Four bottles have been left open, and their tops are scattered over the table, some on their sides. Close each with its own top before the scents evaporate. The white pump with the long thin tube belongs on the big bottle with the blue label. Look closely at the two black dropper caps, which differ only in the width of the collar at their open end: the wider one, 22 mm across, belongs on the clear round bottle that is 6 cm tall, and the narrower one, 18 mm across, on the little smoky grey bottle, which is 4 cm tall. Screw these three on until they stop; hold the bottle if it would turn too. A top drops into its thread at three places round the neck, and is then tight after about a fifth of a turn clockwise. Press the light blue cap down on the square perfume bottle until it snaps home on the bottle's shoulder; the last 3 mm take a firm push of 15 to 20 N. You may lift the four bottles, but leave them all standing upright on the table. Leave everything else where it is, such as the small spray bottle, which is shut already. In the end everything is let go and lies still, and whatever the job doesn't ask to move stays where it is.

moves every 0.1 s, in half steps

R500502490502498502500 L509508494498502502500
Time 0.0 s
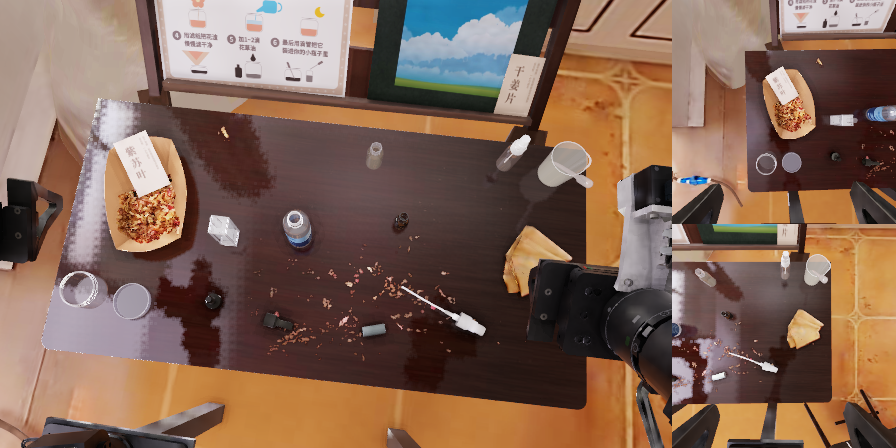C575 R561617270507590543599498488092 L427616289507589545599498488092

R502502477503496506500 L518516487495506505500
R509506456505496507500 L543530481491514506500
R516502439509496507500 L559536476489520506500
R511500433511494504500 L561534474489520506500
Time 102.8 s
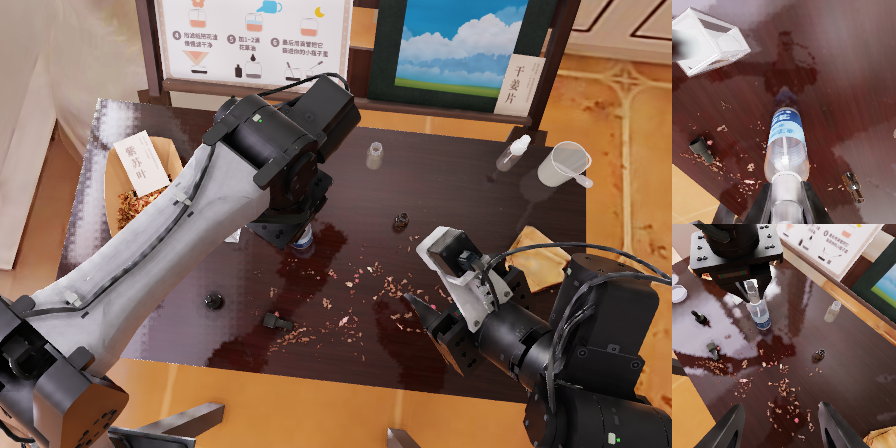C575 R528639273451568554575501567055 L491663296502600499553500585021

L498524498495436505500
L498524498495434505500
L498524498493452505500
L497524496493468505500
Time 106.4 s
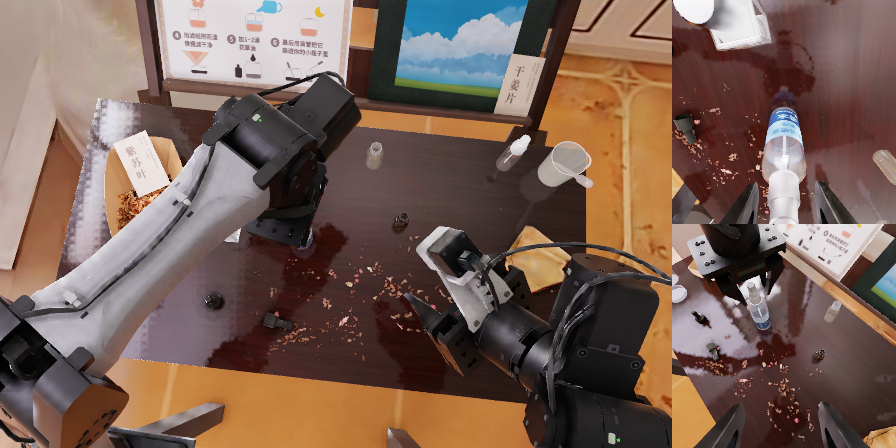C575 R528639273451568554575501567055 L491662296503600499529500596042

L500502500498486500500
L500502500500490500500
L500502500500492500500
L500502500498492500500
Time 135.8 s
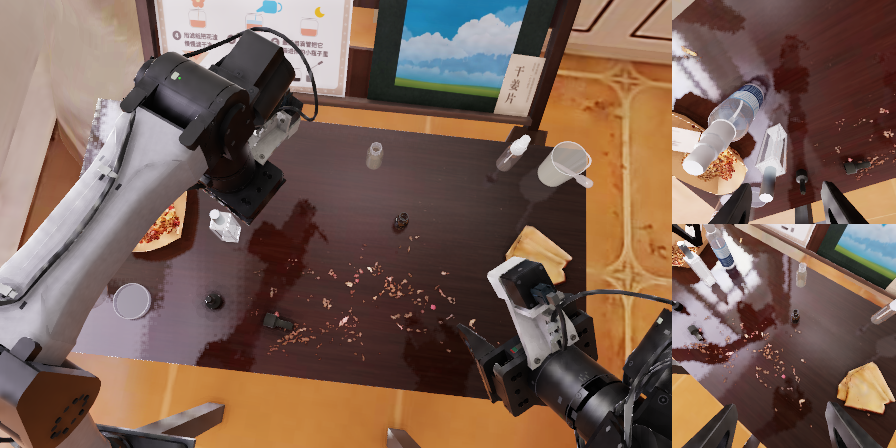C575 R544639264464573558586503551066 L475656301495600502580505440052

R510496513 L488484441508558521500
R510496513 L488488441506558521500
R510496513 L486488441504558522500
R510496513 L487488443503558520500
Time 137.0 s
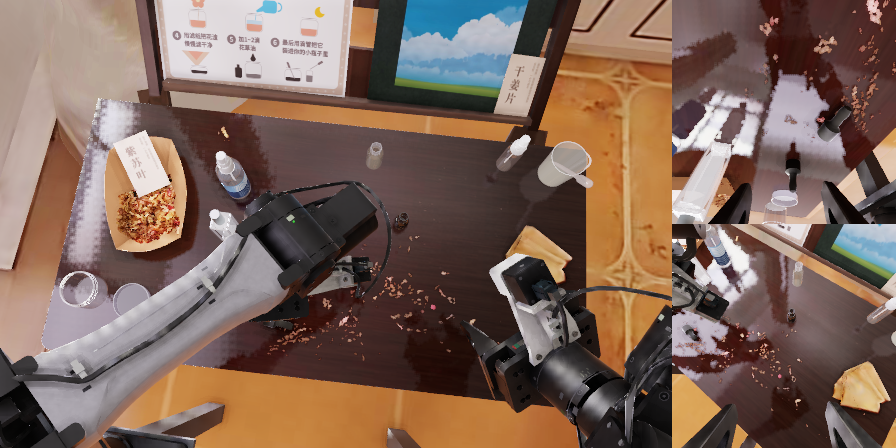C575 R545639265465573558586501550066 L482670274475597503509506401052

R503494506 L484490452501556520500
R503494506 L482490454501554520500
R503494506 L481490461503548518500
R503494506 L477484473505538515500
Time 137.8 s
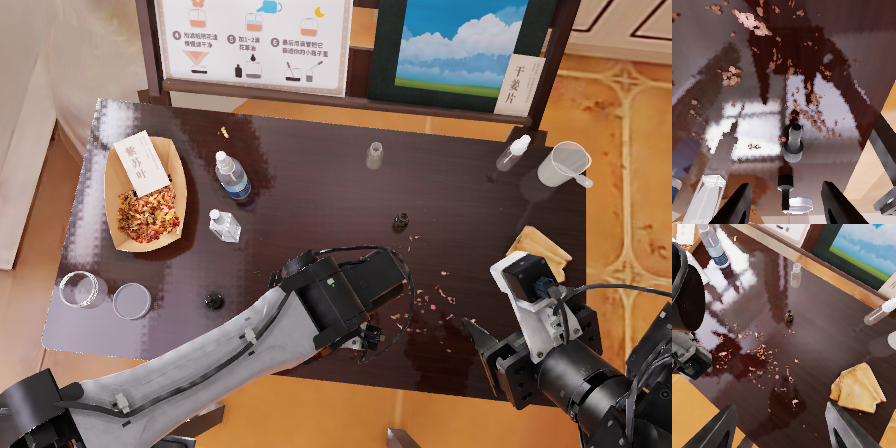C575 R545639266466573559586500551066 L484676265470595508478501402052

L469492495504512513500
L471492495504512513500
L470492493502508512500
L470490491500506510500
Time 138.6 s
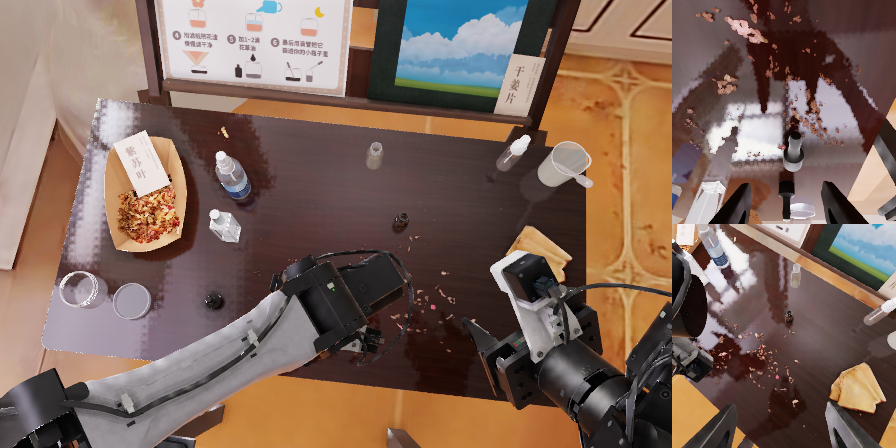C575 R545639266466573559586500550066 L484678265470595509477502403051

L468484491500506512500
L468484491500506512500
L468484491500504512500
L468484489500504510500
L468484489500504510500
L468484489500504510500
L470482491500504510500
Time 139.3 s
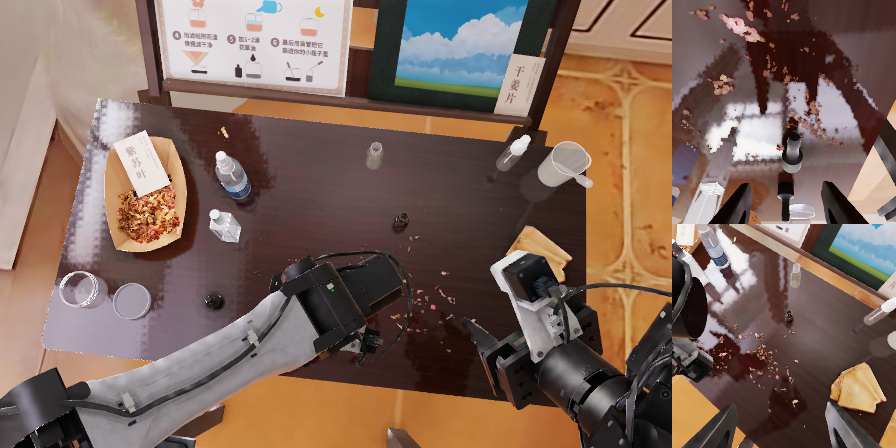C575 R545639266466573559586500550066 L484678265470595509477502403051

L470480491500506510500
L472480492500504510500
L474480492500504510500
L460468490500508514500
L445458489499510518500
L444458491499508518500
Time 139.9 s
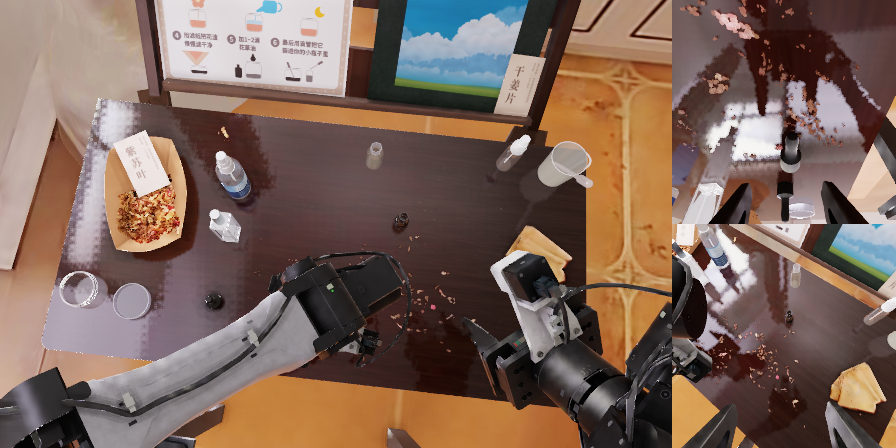C575 R545639266466573559586500550066 L483678265469595509475501403051

L442460493499506518500
L448468494501506516500
L449476496501504516500
L460496503502504512500
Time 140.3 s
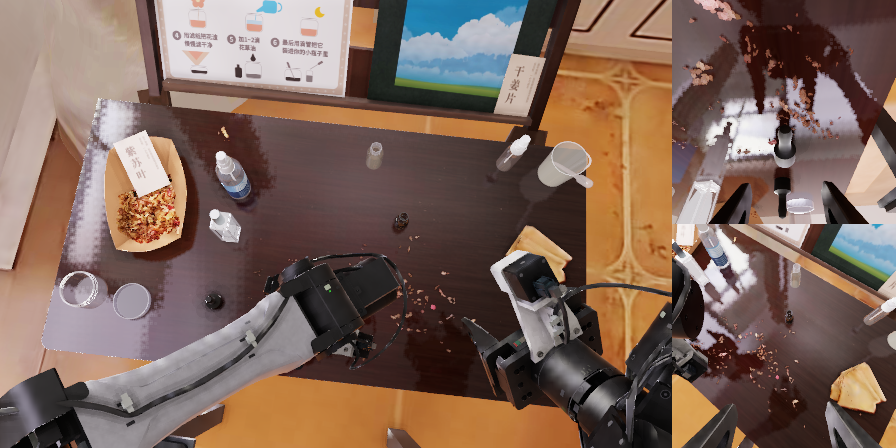C575 R545639266466573559586500550066 L481679264467594508474499403051

L473510509505504507500
L484520513507504505500
L493522517509504503500
L492516515507504505500
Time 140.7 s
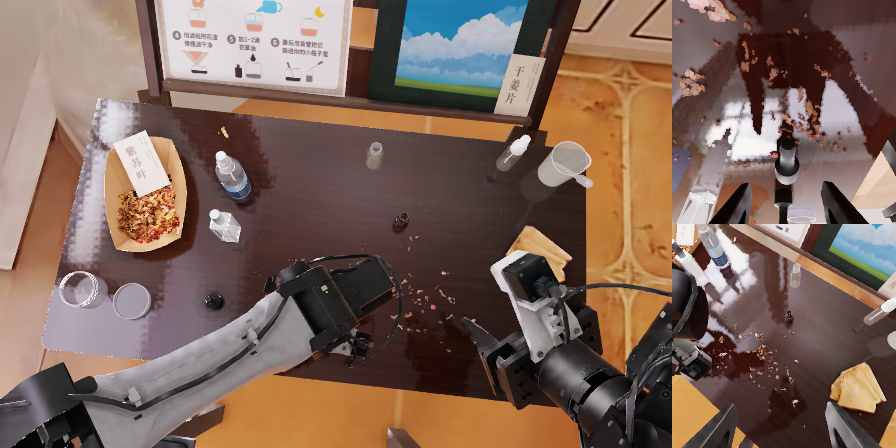C575 R545639266466573559586500550066 L481682265468594509475501403051

L486518512505504507500
L481516509504504510500
L477516506504504510500
L477514506504504510500
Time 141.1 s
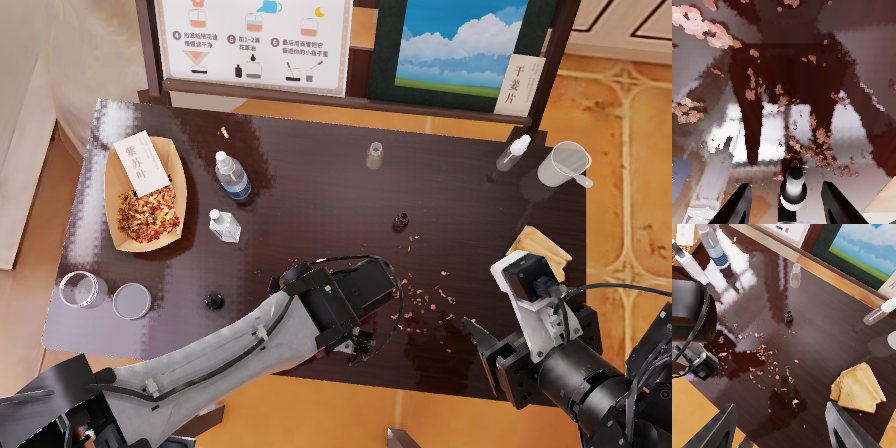C575 R545639266466573559586500550066 L482686265469595510474502403051

L477510506504504510500
L478502500502502510500
L479498493499502508500
L479498493499502508500
L479498493499502508500
L479498493499502508500
L479498493499502508500
L479498493499500508500
L479498493499500508500
L479498493499500508500
L479498493499502508500
L479498493499502508500
L479498493499502508500
L479498493499500508500
L479498495499500508500
L479498495499500508500
L479498493499502508500
L470498491498502511500
L464498490498502514500
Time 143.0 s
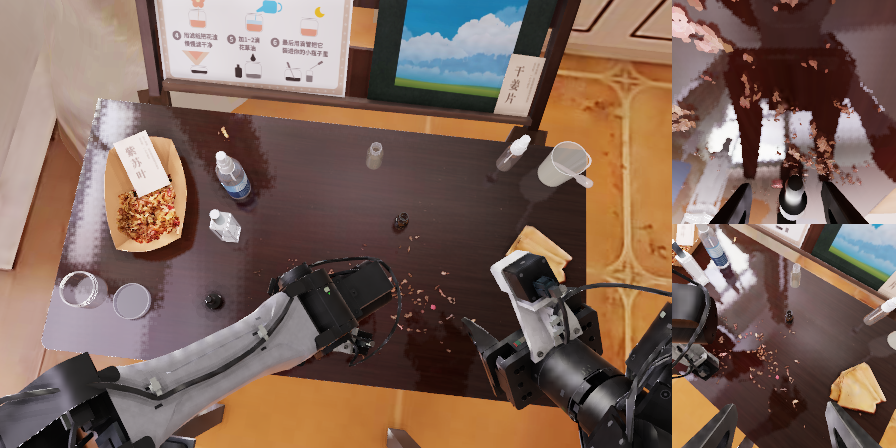C575 R545639266466573559586500550066 L482687265469595510474502403051

L460498488499502516500
L462498488498502514500
L464498490498502514500
L470498493498502512500
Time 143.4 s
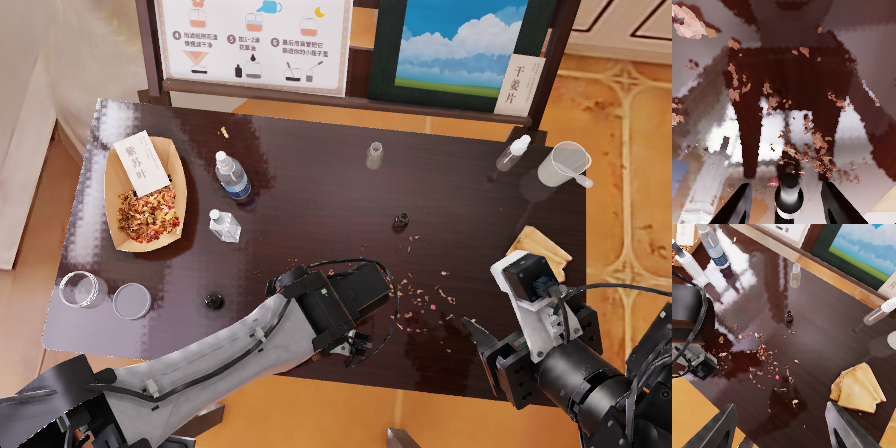C575 R545639266466573559586500550066 L481687265469595510474502403051

L481498495498502511500
L485498496499502508500
L487498496499502506500
L488498498499500506500
L488498498499500506500
L488498498499500506500
L487498496499502506500
L487498496499502506500
L487498496499500506500
L488498498499500506500
L488498498499500506500
L487498496499502506500
L487498496499502506500
L487498496499500506500
L488498498499500506500
L488498498499500506500
L481498495498502511500
L477496494498502512500
L477496494498502512500
L475496496498502512500
L475496496498502512500
L477496496498502512500
L477496494498502512500
L477496494498502512500
L477496494498502512500
L475496496498502512500
L475496496498502512500
L477496496498502512500
L477496494498502512500
L477496494498502512500
L477496496498502512500
L477496496498502512500
L477496496498502512500
L483498497498502511500
L488498498499500506500
L489498498499500504494
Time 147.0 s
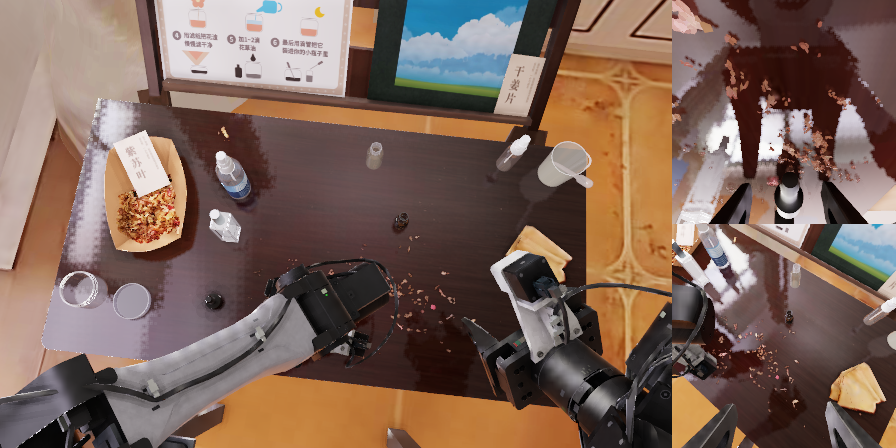C575 R545639266466573559586500550066 L481687265468594510474502403050

L491498497499500504494
L491498497499500504488
L494498499499500504488
L494498499501500504488
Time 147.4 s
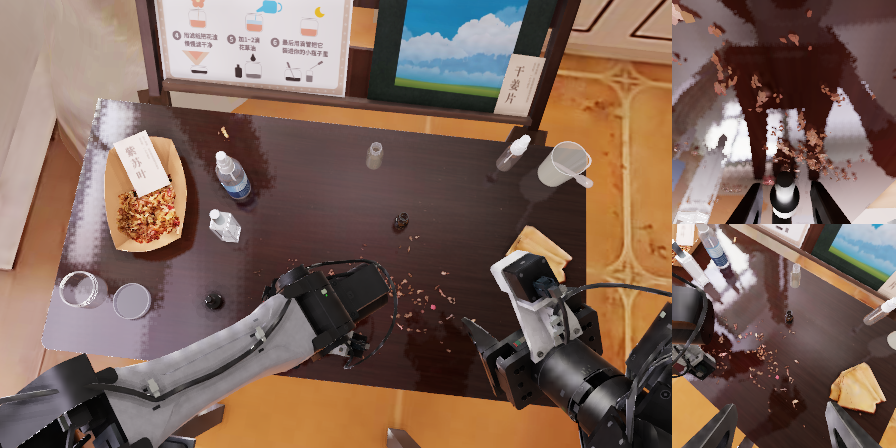C575 R545639266466573559586500550066 L480687264467594509474501403034

L496498501500500502488
L496498501500500502488
L498498502502500502488
L501498504502502502488
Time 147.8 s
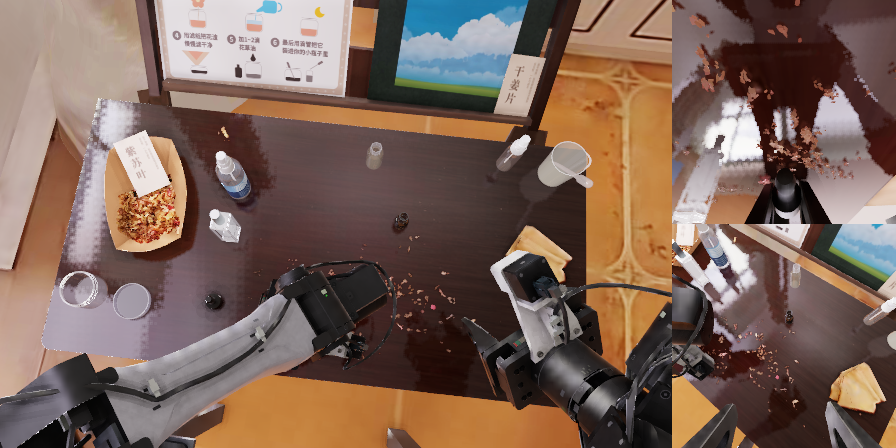C575 R545639266466573559586500550066 L479687264466594509474500403019

L501498504502500502490
L501498506502500500490
L501498506502500500494
L501498504502500500494
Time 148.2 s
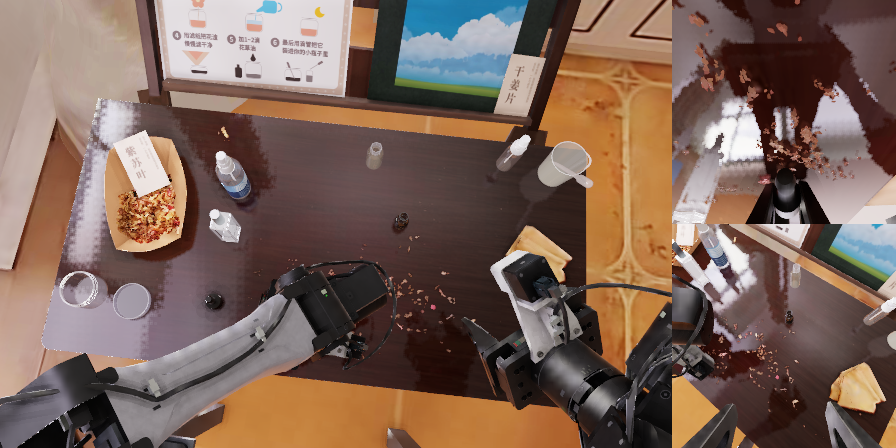C575 R545639266466573559586500550066 L479687264466594509474500403018

L501484504502500500494
L503470504502500500504
L506448509507496495500
L510428514510490488500
L528424520516484473500
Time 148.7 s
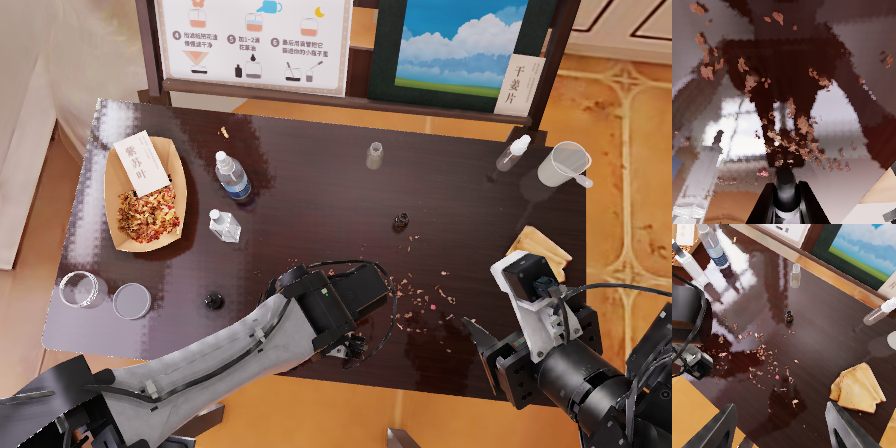C575 R545639266466573559586500550066 L479685264467594509475500403018

L542426523520478460500
L547436527523474454500
L554450532524472449500
L558458535525472445500
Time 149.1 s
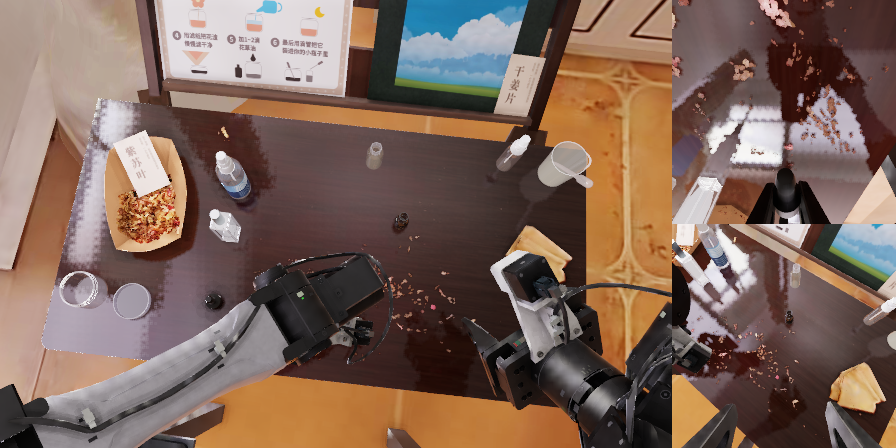C575 R545639266466573559586500550066 L483679267479597515486513402018

L561462537525472443500
L567458540526472439500
L572454543528472437500
L574450545528474435500
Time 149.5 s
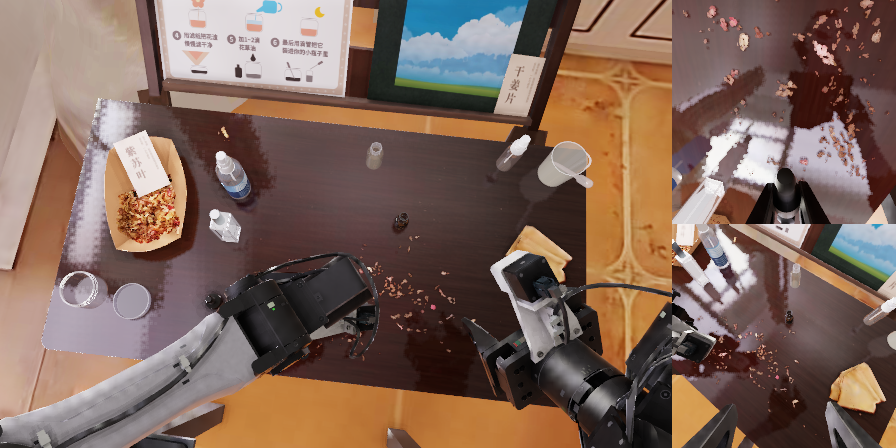C575 R545639266466573559586500550066 L487678269495597523500523403018

L577448548527474433500
L579444550527474431500
L579440552527474431500
L581436551527476429500
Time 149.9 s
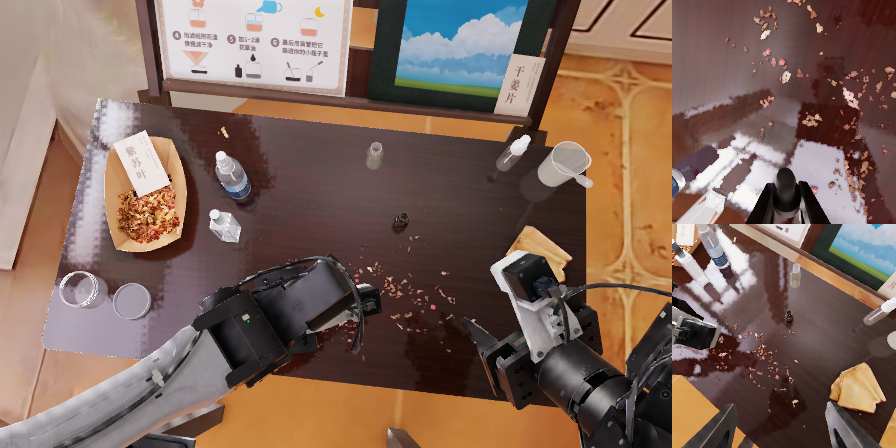C575 R545639266466573559586500550066 L492677273512594531517529406018

L584430553526478427500
L584426553526478425500
L586420555526480423500
L586416557527480420500
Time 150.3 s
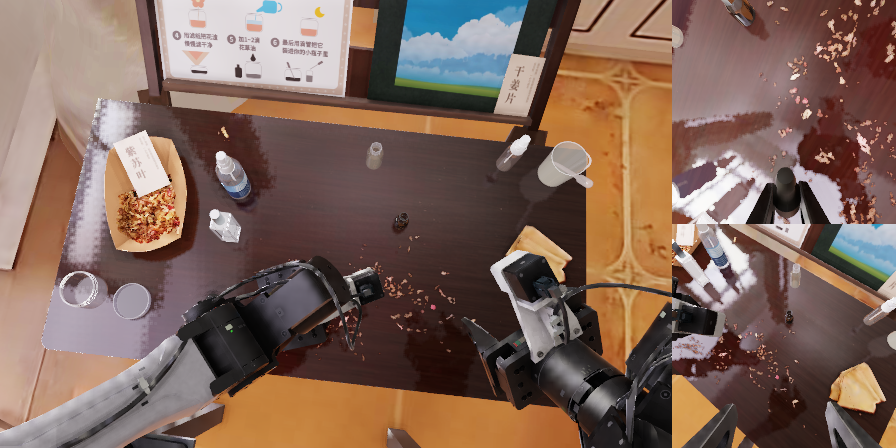C575 R545639266466573559586500550066 L497677276528588539533530410018

L589410558527482420500
L589404558527482418500
L589396558529484416500
L586394557529484416500
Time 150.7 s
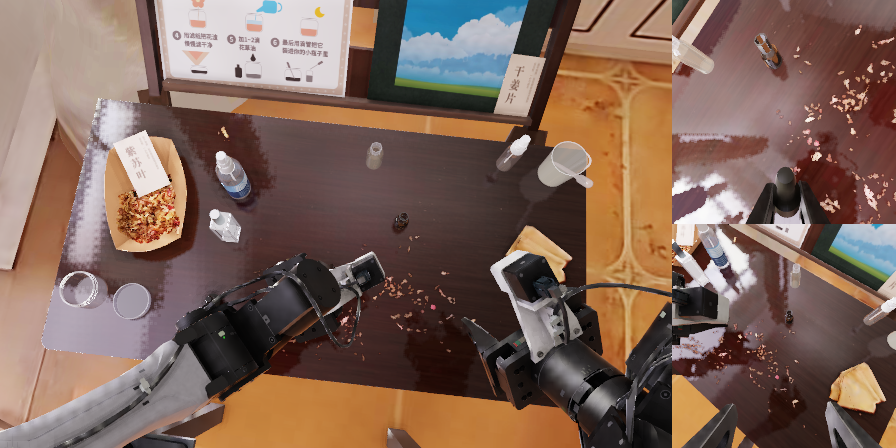C575 R545639266466573559586500550066 L504676280543576548547526416018

L584394557529486416500
L584392557526488415500
L582396555527490417500
L579398552525492417500
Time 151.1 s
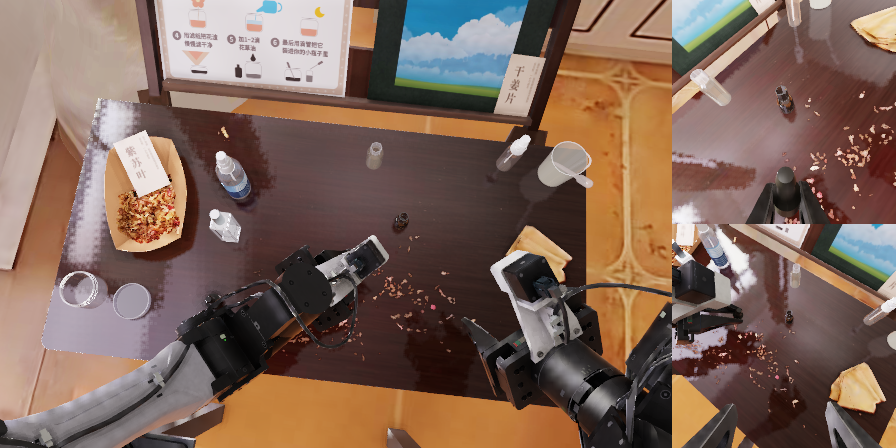C575 R545639266466573559586500550066 L511673285557560556559518421018

L577394550527494417500
L573388549527496417500
L568384545527496418500
L555392538523498429500
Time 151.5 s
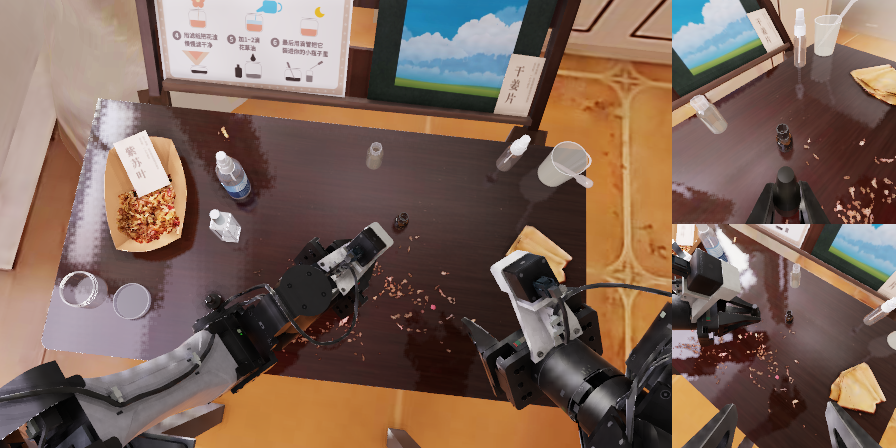C575 R545639266466573559586500550066 L518672290566543561566506425018

L543400527521500442500
L529416517515500457500
L520432511513502467500
L515450508508502476500
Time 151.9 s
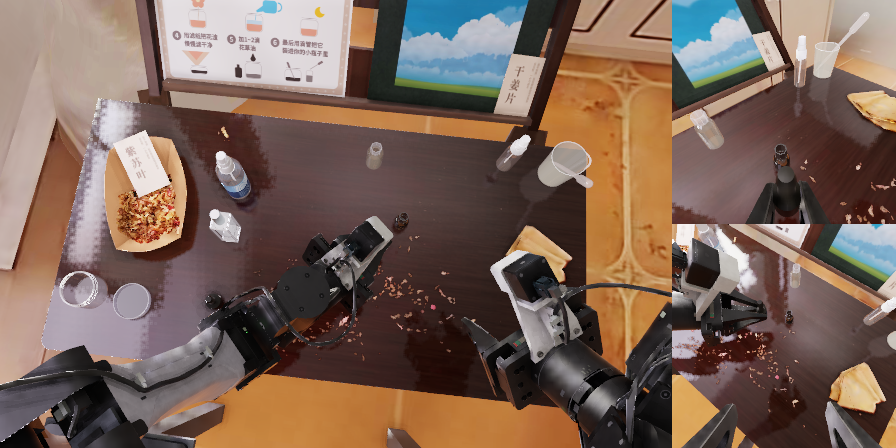C575 R545639266466573559586500550066 L520670292569536563567501426018

L513460506507502481500
L513458508507502483500
L513458506507502483500
L513462506506502485500
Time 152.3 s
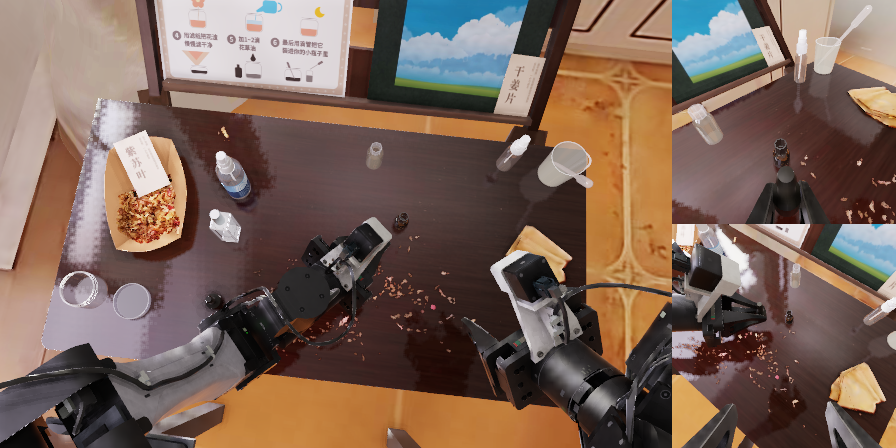C575 R545639266466573559586500550066 L520672291569537562567500426018

L511468506506502487500
L511468506506502487500
L509470507506500489500
L508470509509500490500
L510468509509500490500
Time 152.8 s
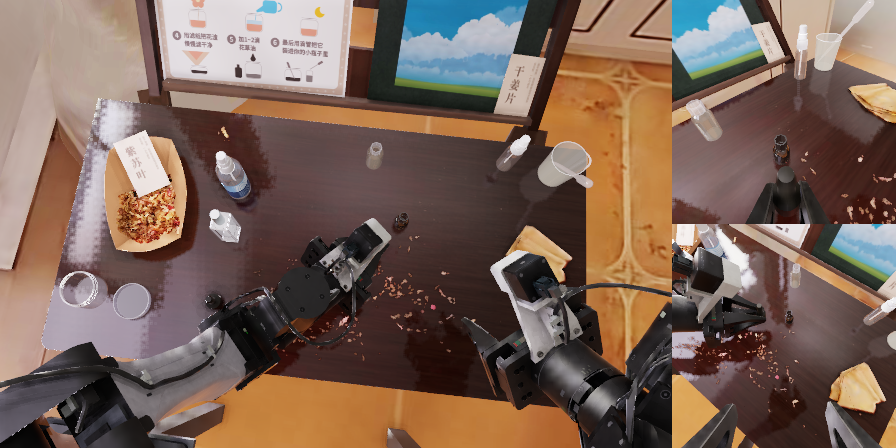C575 R545639266466573559586500550066 L520673291569538562567500426018

L511466506508500489500
L511464508508500489500
L511464508508500489500
L511462508508500489500
L511462508508500487500
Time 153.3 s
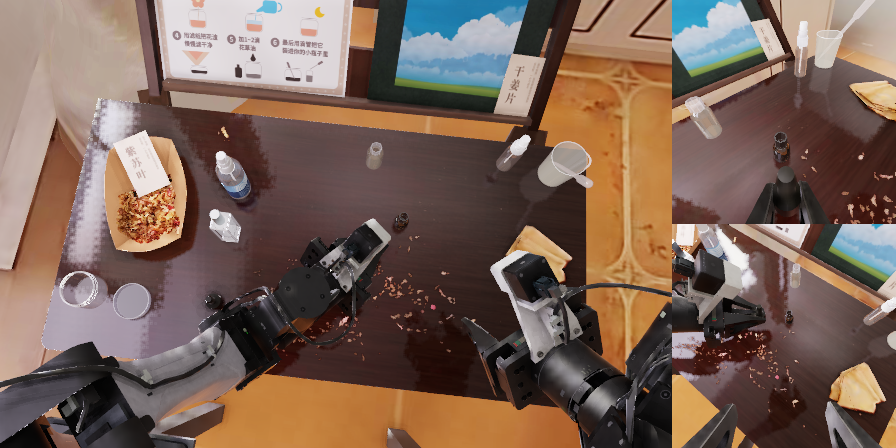C575 R545639266466573559586500550066 L519674291568539562567501426018

L511460508508500487500
L511460508510500486500
L513460508510500486500
L513460508510500486500
L514458510510500486500
L512458510510500486500
L512456510510500486500
L500500500500500500500
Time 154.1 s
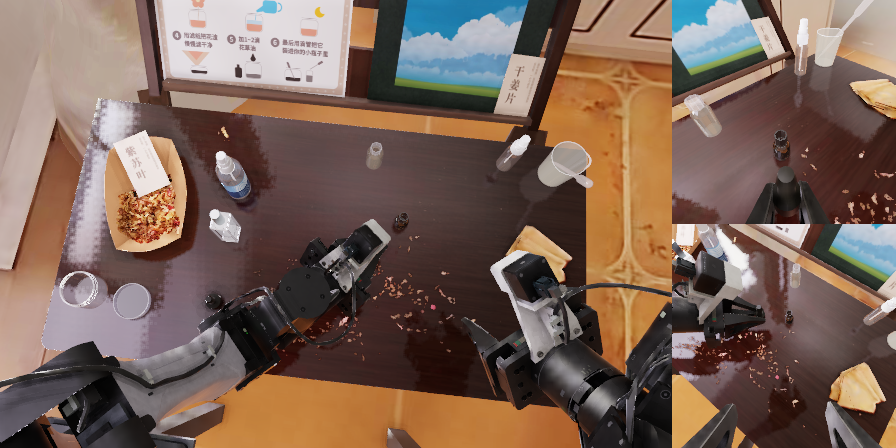C575 R545639266466573559586500550066 L519674291568539562567501426018

hold
L502496502
L507480507505500493500
L511466508508500489500
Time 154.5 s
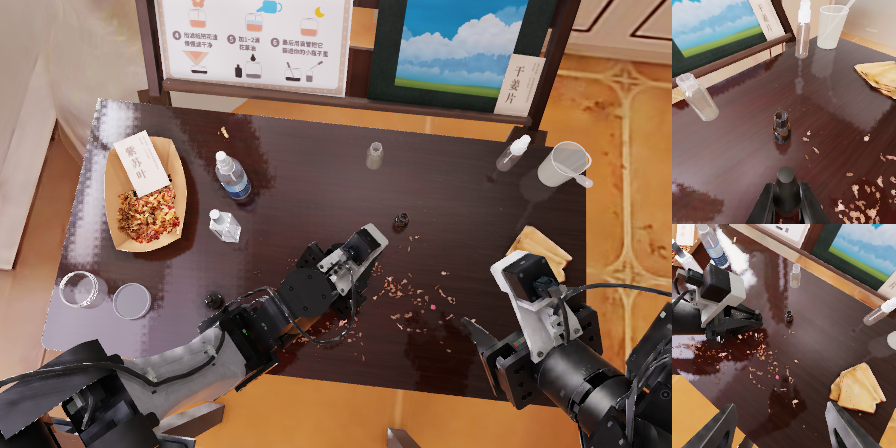C575 R545639266466573559586500550066 L518678290566545560567501426018

L514464510508500489500
L514464510508500489500
L514462510508500489500
L514462510510500488500
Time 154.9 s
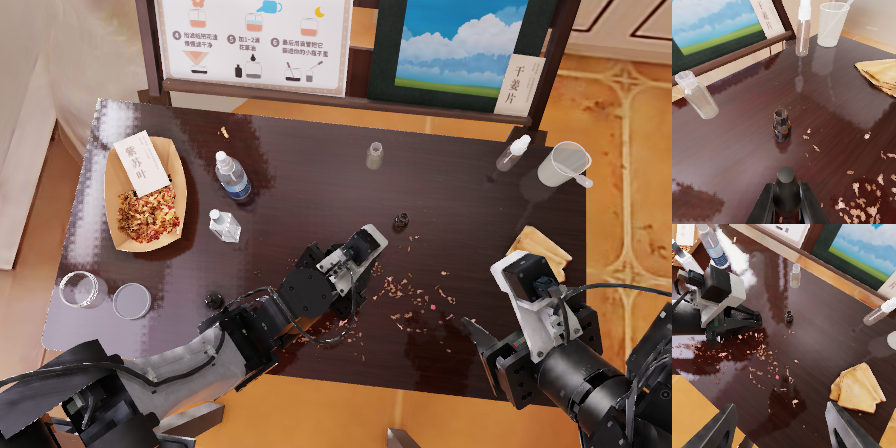C575 R545639266466573559586500550066 L517679289566546560567501426018

L514460510510500486500
L514460512510500486500
L514460512510500486500
L516458512510500486500
L516458512510500486500
L511470508509500490500
L505490503503500495500
L500500500500500500500
L502494502
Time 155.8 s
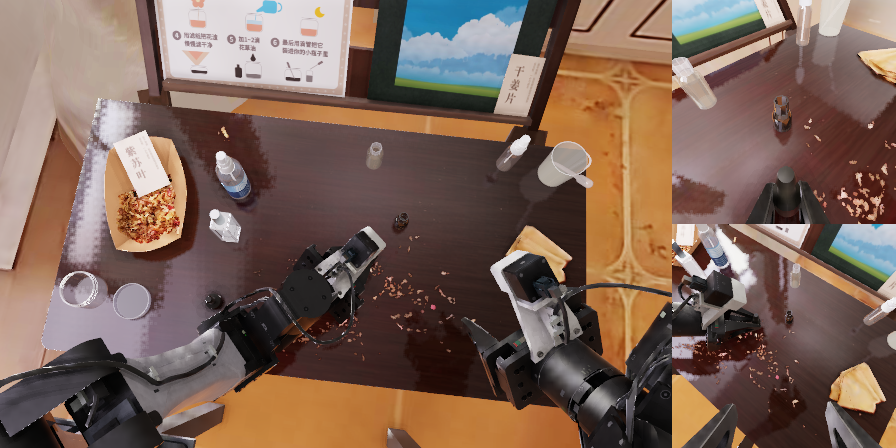C575 R545639266466573559586500550066 L516682288564549559567502426018

L507480505505500495500
L512470510507500491500
L514466510508500489500
L514464512508500489500
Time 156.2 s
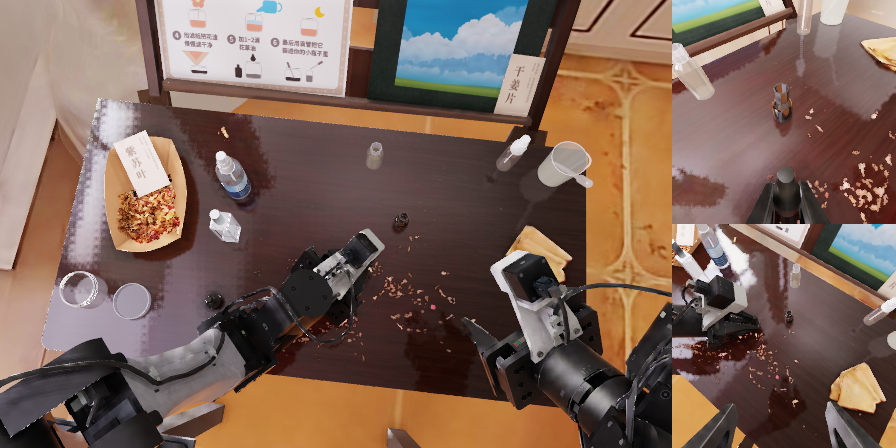C575 R545639266466573559586500550066 L515684288563552558567502426018

L516464512510500488500
L516464512508500489500
L516464512510500488500
L516464512510500488500
L516462512510500486500
L514462514510500486500
L514462514510500486500
L516460512510500486500
L518460511510500486500
L500500500500500500500
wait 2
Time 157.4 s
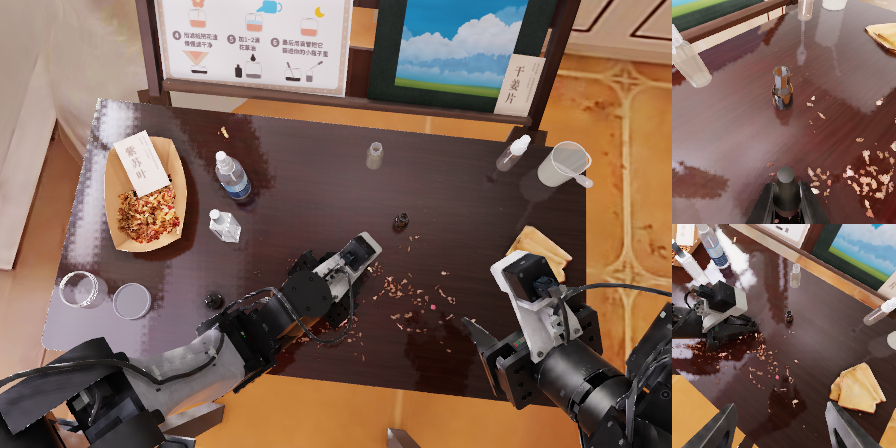C575 R545639266466573559586500550066 L513687287561555557567502426018

L509482507505500493500
L514474510507500491500
L514474510507500491500
L511476508507500493500
L509482507505500493500
L507484505503500495500
L507484507503500495500
L507484505503500495500
L507484505503500495500
L507484505503500495500
L507484505503500495500
L507484505503500495500
L507484505503500495500
L507486505503500495500
L507486505503500495500
L507486505503500495500
L507486505503500495500
L507486505503500495500
L507486505503500495500
L507486505503500495500
L507486505503500495500
L507486505503500495500
L507486505
L507488505
L507486505
L507486505
L507486505
L507488505
L507488505
L507486505
L507488505
L507488505
L507488505
L505488505
L505488505
L507488505
L507488505
L507488505
L505488505
L507488505
L507488505
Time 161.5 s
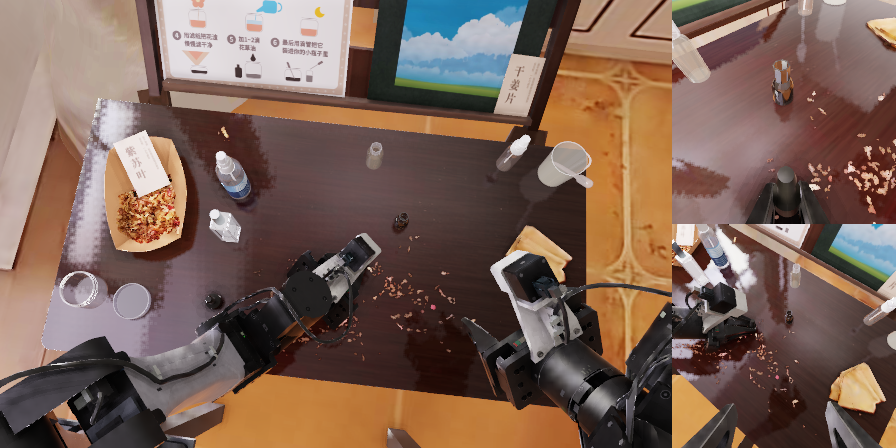C575 R545639266466573559586500550066 L513687287561556557567502426018

L505488505
L505488505
L505490503
L509482507505500493500
L512474510507500491500
L519452519512500484500
L527434528517500479500
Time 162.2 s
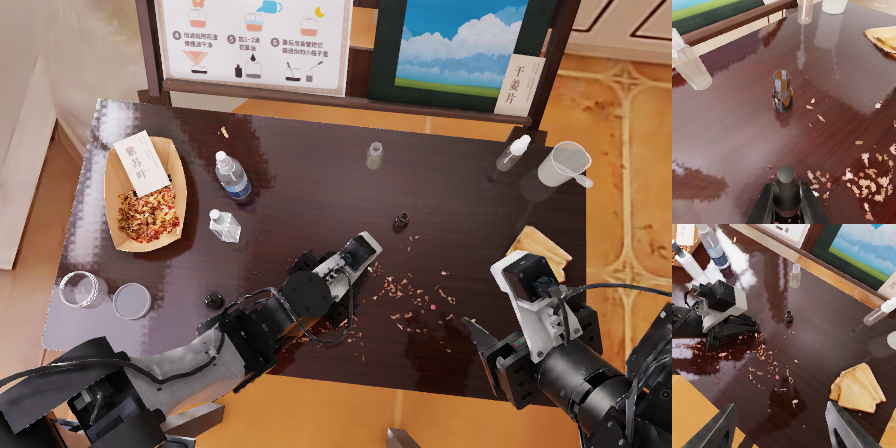C575 R545639266466573559586500550066 L515685288562553558567502426018

L531424529518502475500
L529420528520504474500
L524422524520504474500
L524424522520504474500
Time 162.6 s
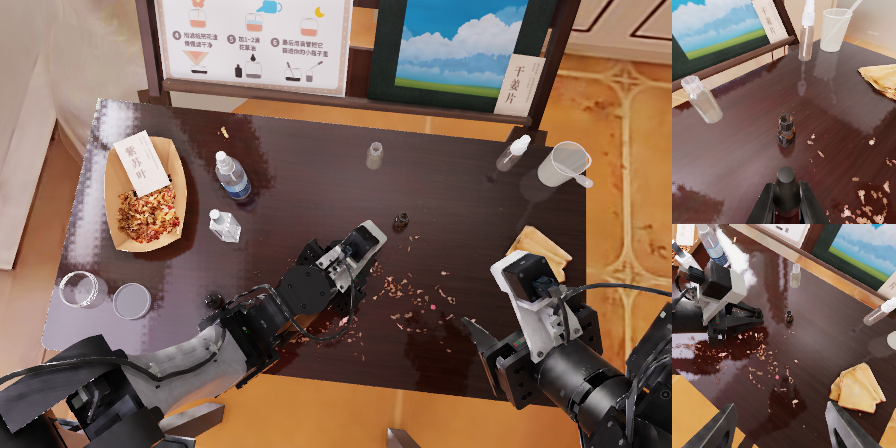C575 R545639266466573559586500550066 L518677291566542562568501427018

L524422522520504476500
L524424520520504476500
L516446514514504484500
L507468507508504489500
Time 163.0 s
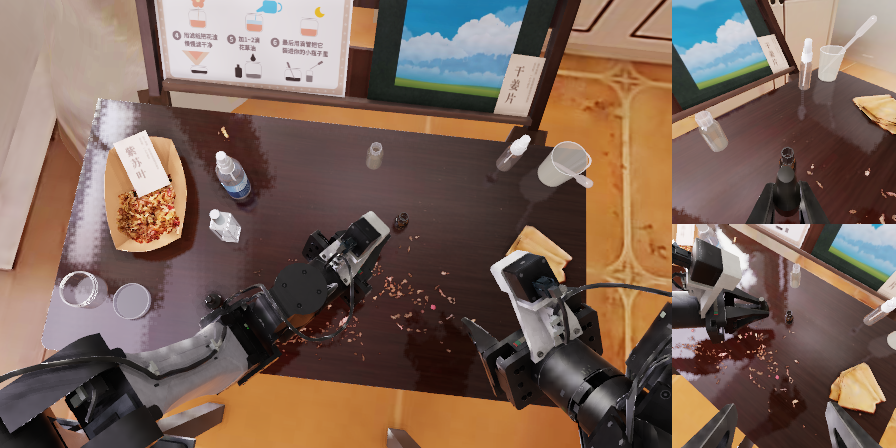C575 R545639266466573559586500550066 L520671294569533564568500427018

L500486502503502493500
L498492500
L500494498
L500496498
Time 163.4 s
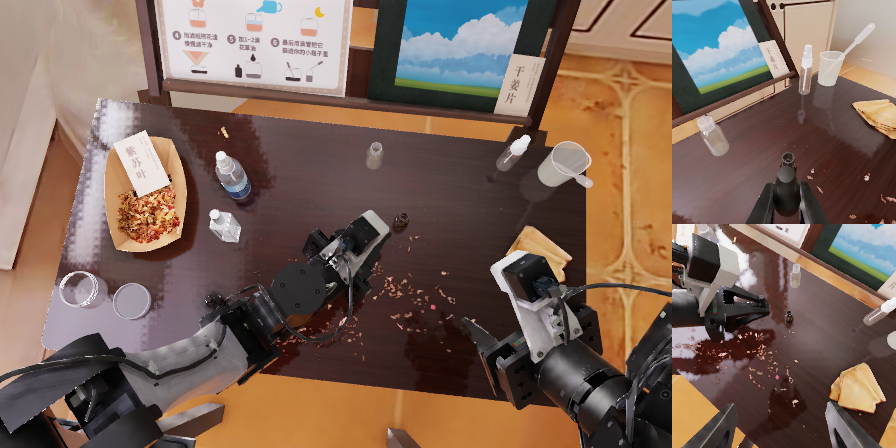C575 R545639266466573559586500550066 L520670294570531565568500427018

hold
hold
hold
hold
hold
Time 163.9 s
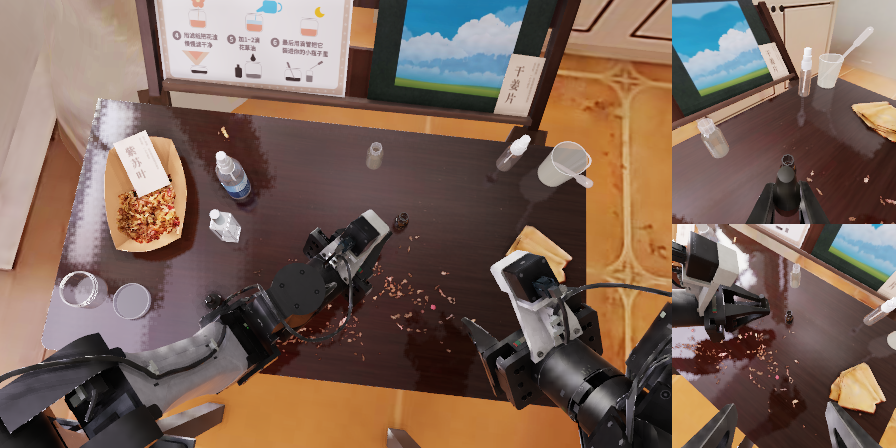C575 R545639266466573559586500550066 L521669294570530565568500427018

L498502498
L496504499
L495506497
L497506496
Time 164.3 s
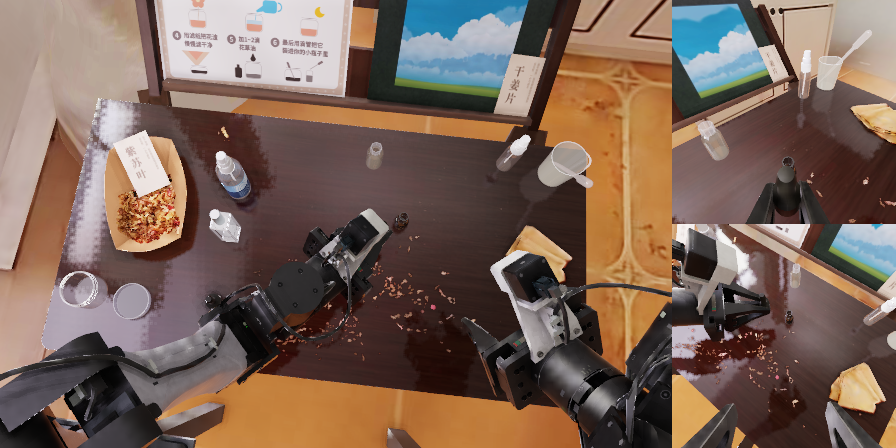C575 R545639266466573559586500550066 L521668294571529565568499426018

L497506496
L497506496
L509502505
L519498515500500500500
L530498523
L540504532502500500500
L540520532
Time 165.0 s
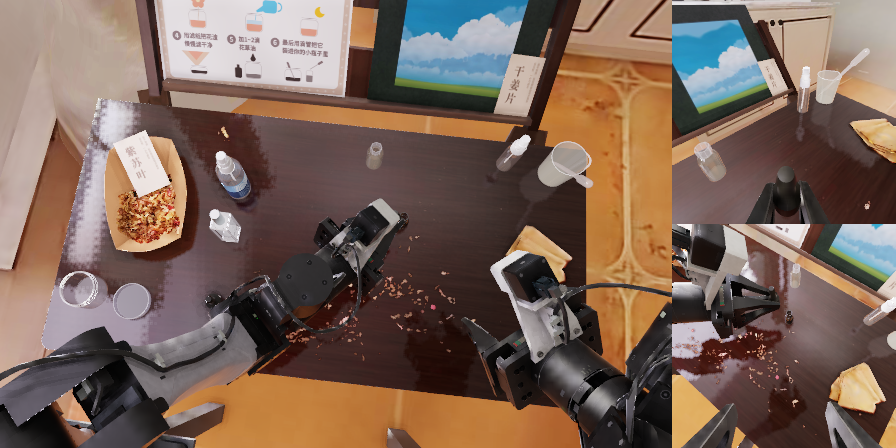C575 R545639266466573559586500550066 L525665298572525565567499426018

L535530529
L529526526
L524526522499500504500
L519532519497500507500
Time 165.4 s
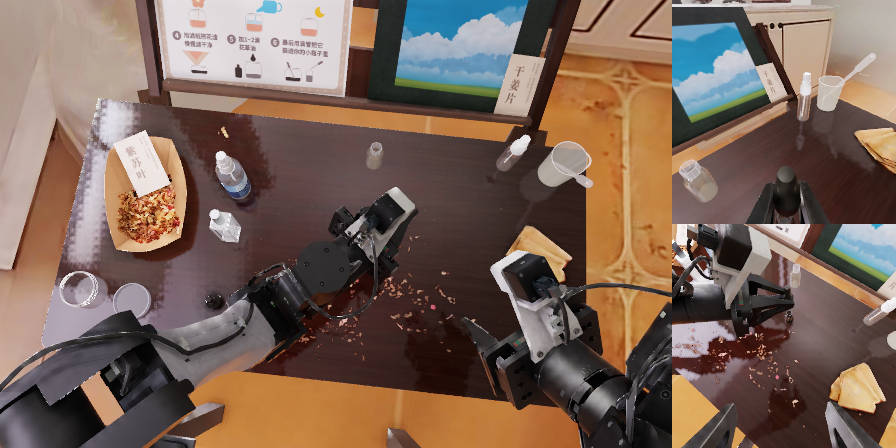C575 R545639266466573559586500550066 L529666301572524565568499426018

L517536515497500507500
L514528512497500507500
L507524507497500507500
L500524500497500507500
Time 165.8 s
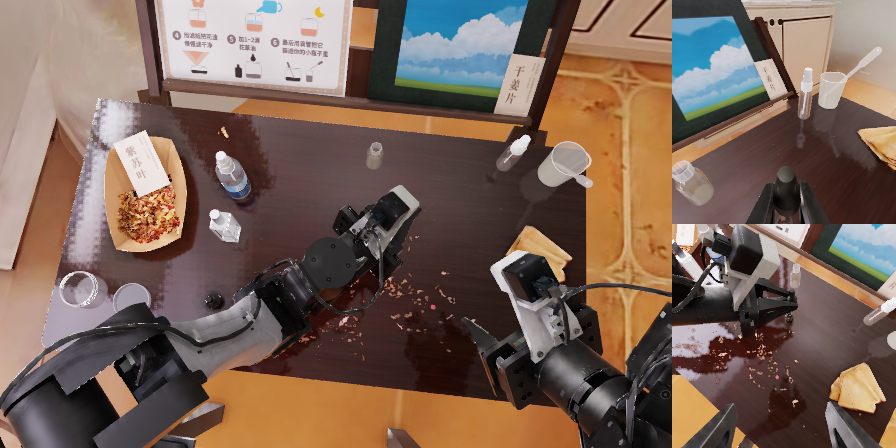C575 R545639266466573559586500550066 L530668302572525565568499426018

L495530497497500507500
L495532497495500507500
L495532497495500507500
L495532497495500507500
L495532497495500507500
L495532497495500507500
L495530497497500507500
L495524497497500507500
L496514499
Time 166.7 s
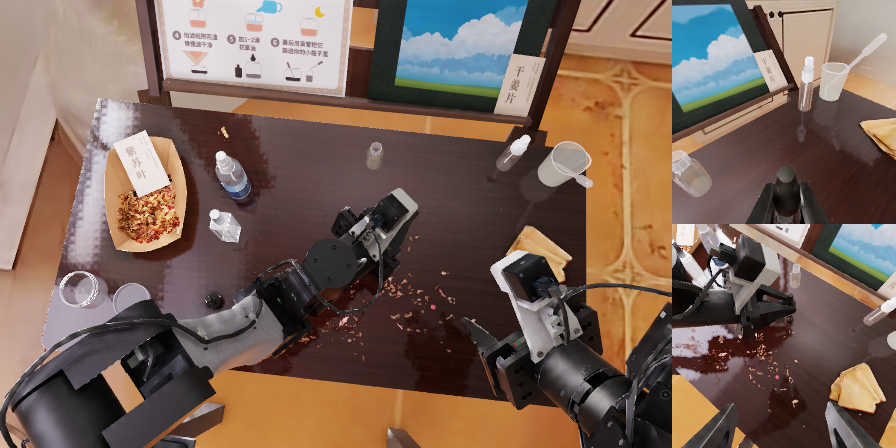C575 R545639266466573559586500550066 L530671302571527565568499426018

L498506498
L498506498
L498506498
L498506498
L498506500
L500504500
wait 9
L500504500
L500504500
L500506500
L500508500
L500510500
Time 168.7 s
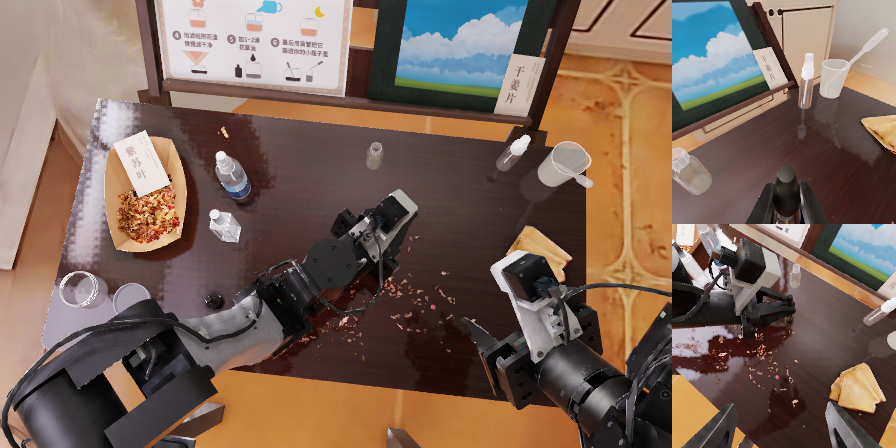C575 R545639266466573559586500550066 L530672302571528565567500426018

L500510500
L500510500
L500506500
L500504500
